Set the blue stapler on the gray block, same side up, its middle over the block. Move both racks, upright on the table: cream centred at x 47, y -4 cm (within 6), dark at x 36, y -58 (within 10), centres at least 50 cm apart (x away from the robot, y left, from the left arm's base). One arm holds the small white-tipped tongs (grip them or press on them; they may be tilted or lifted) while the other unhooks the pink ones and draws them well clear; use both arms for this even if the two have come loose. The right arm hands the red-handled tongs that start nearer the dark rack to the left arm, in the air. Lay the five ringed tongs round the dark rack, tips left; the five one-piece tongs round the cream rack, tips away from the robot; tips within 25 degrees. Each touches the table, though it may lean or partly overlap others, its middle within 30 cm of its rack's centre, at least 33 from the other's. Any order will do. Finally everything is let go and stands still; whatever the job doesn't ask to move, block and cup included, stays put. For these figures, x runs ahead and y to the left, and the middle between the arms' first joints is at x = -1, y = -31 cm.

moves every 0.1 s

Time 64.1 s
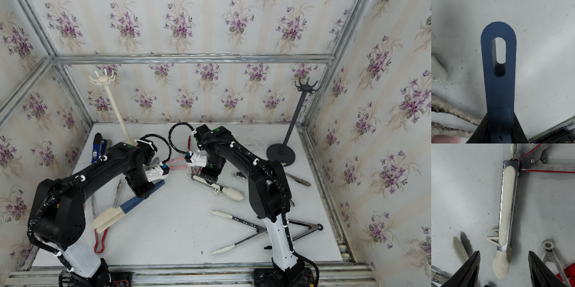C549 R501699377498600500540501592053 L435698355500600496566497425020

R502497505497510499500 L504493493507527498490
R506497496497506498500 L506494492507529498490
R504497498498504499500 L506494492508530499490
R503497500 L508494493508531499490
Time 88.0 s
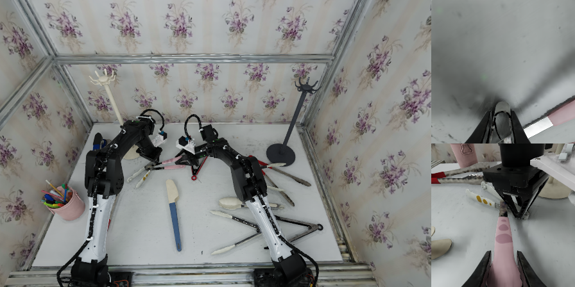C549 R457712406409539483485508598027 L432719410514599508588491454021

R500501500500501500473
R501501500500500500473
R501501500501500499473
hold
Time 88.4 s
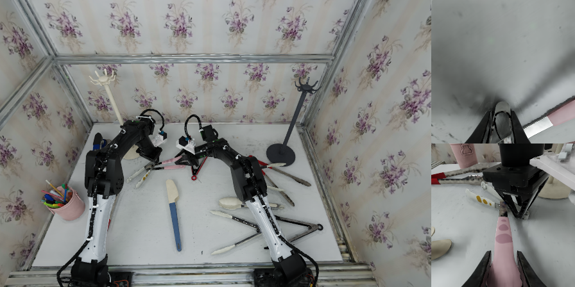C549 R457712406409538483485509598027 L432719410514599508588491454021

hold
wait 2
R500485500 L500485501501500499490
R500470499502500499490 L500471501502500498490
R502458490505501500490 L504458492503500495490
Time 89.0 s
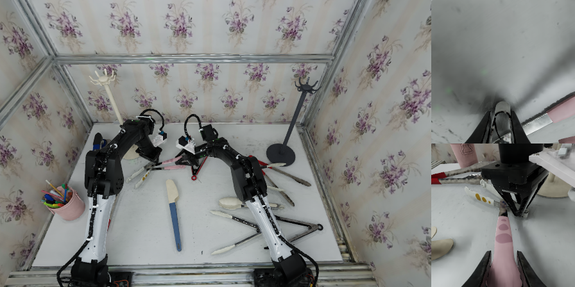C549 R458711405410540482485510598027 L432718409514599506588490454021

R505448480508501502490 L508448486504501491490
R506445473511501504490 L511444479503501485490
R504446474514501507490 L512447479503501482490
R501456474514501509490 L511457479501501479490
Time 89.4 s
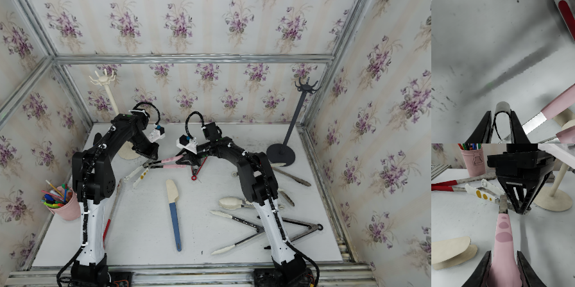C549 R461698396409540486486502599027 L435702402526596507586480453021

R500464472513501510490 L510466477498502478490
R499470472512501510490 L511472477497503477490
R499471472512501511490 L512474477497503477490
R499475473512501512490 L514480475497504477490
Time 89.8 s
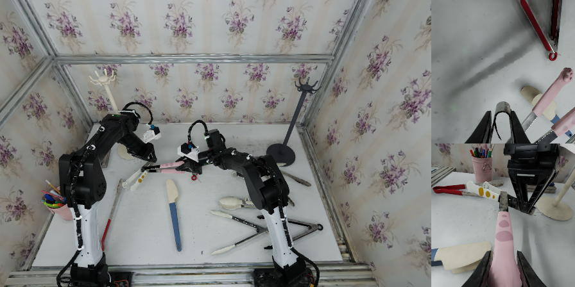C549 R462694387407536490487494599027 L437696394542591503581464454021

R500480472512501513490 L515485475497504476490
R494483472512501513490 L515489475496504476490
R488484472512501513490 L515490477496504475490
R484482472512501513490 L516489479497504475490
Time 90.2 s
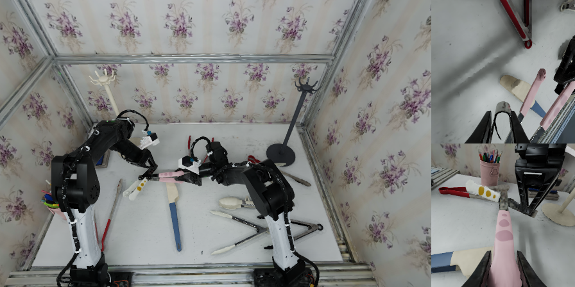C549 R462696375405529493489487598027 L440696384560580493570443456021

R483479471512501514490 L517487478497504475490
R484476472513501515490 L517486477497504475490
R484474473513501515490 L517486476496504475490
R484472473514501516490 L516487474495503474490
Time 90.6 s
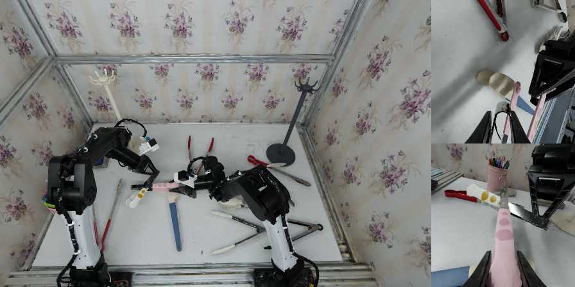C549 R458698365403524495490481598027 L443696377572568488558431457021

R484472472514501516490 L515488473494503474490
R482470481512501514490 L511489481496502480490
R481469490510501512490 L507489491499501487490
R483472493507501510490 L504490499500500492490
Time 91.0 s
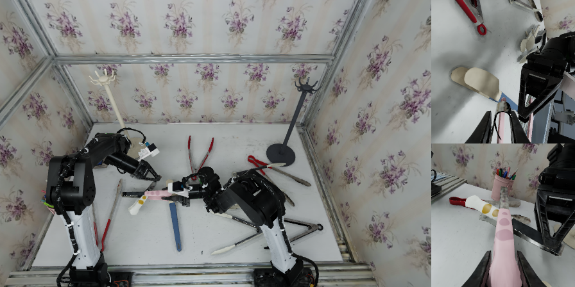C549 R452696356402517496492472596027 L446695370582554482543419460021

R485478490505501508490 L502493500500500494490
R484481484505501507490 L501494500499499495490
R483484478504500507490 L501494500499499495490
R483486473503500506490 L500496501499499496490
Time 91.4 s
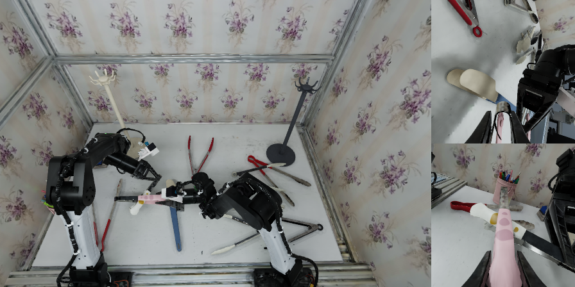C549 R447696350401517497492471595027 L447693370584551482541418460021

R483486471503500506490 L500498501
R483486471503501507490
R482484471504501507490
R482484471503501507490
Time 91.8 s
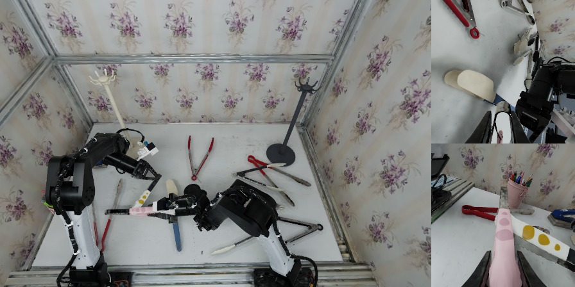C549 R441698339402518496491470595027 L447692370585549482539417460021

R482484472503501508490 L500502501
R488484475503502508490 L499502501
R493484478502502508490 L500502501
R512485488502502507490 L496494502508502503490
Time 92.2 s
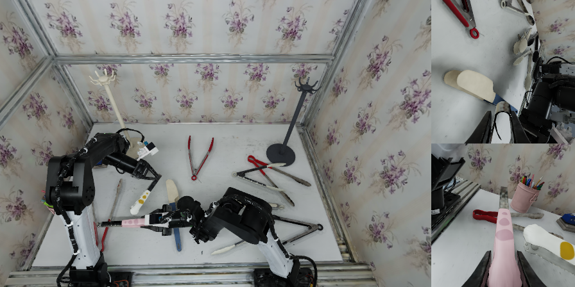C549 R438700330402519496491470595027 L447692370585549482539417460021

R527482496502502508490 L492485502515504504490
R537477500502501509490 L488477501523506506490
R539466504504500512490 L485470501528508508490
R524460504505499514490 L485467501531509510490
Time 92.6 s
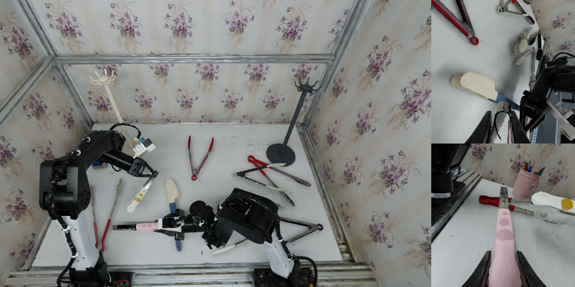C549 R450704329403523500494473596027 L444686370584554488539427444021

R509461500505497514490 L485470501530510511490
R499465497505496512490 L485474499529510511490
R498469497504496511490 L484475499528510512490
R499470497504497510490 L484476499526510512490
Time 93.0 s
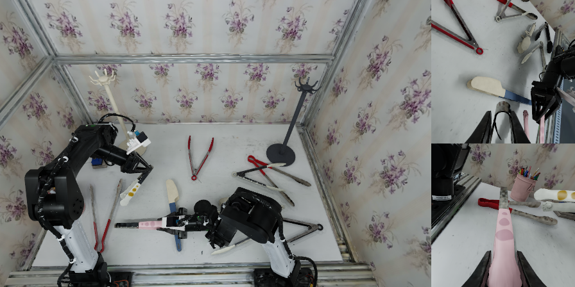C549 R451702329402520500494471596027 L441677371579561496538447424021

R499470498504497510490 L486477500524510512490
R499474499504498509490 L487481500521509511490
R499481500503498507490 L490488499515506509490
R500491500501499504490 L491490499512505508490
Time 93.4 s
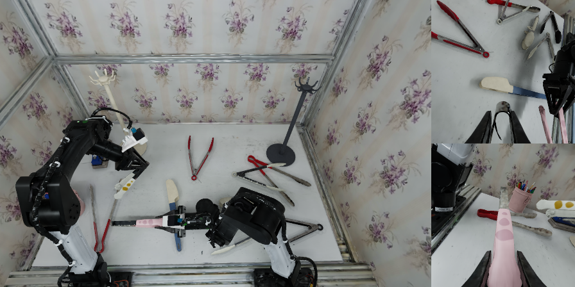C549 R451695329401512498494468594027 L438671371575566501534463414021

R500497501 L492490500511504507490
L492489501512504507490
R500502501 L492488500513504507490
R500503501 L492487500513504507490
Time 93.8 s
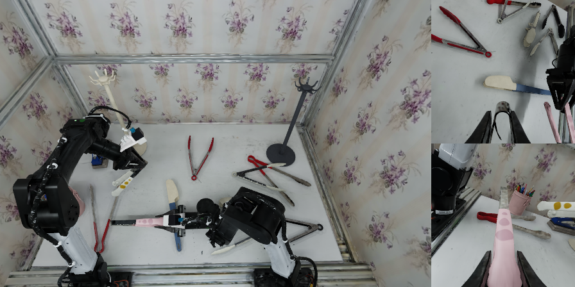C549 R451694329401511497494467594027 L437669371573569503532470410021

R500503501 L492486500513504507490
R500503501 L493489501510503506490
R500503501 L494493501508501505490
R499503501 L495495501506501505490
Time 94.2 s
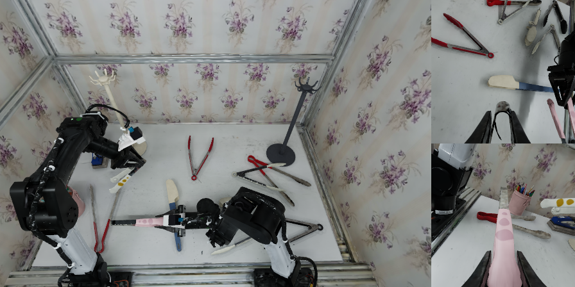C549 R451694329401511497494467594027 L436667371571570505530476408021

R499503501 L495496500505500504490
R499502501 L495496500505500504490
R499502500 L496496501505500504490
R499502500 L497496501504500503490
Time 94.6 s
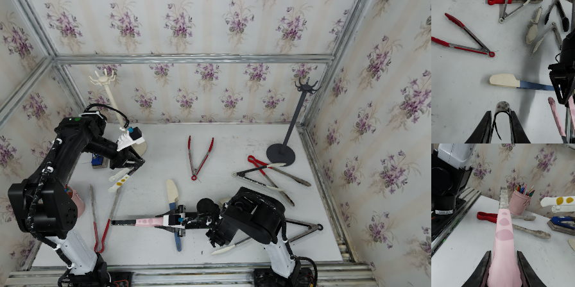C549 R451694329401511497494467594027 L436666371570571507531479407021

R500502500 L498498502503500502490
R500502500 L499500503
R500502500 L499501503
R500502500
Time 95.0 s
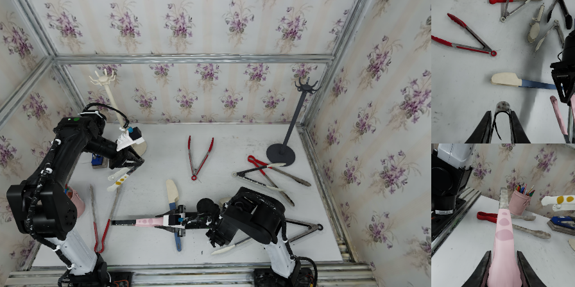C549 R451694329401511497494467594027 L435666371569572508531481407021

R500502500
hold
hold
hold
R495506500497500492490
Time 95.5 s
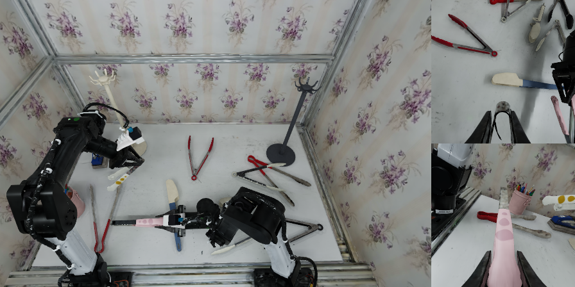C549 R451695329401512497493468595027 L435666372569572509531482407021

R490511500494500485490
R486513500492500479490
R486511499492501477490
R487515497492501475490
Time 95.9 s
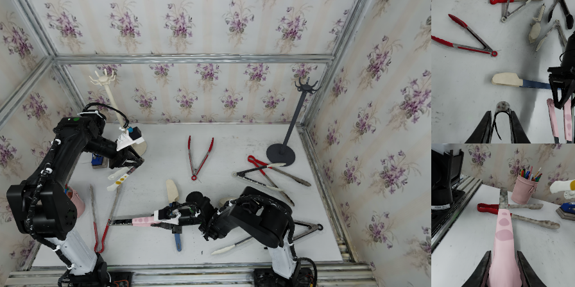C549 R446697331404528496490477597027 L435666372569572509531482407021

R490522495491501472490
R493528495491501473490
R496528494492502475490
R500533494495501482490
